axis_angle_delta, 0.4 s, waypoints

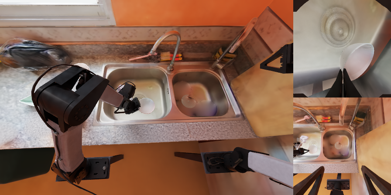R 273 -353 515, 50 0 -87, 0 -100 0, 92. L 308 89 83, 12 -41 -90, 30 -85 43, 4. Camera 62 56 748, 44 -4 -90, -4 -100 2

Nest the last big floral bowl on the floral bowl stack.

right position: 0.0 0.0 0.0
left position: -1.2 4.9 19.2; rotation: -0.08 -0.08 0.99 15.2; gripper: 0.0
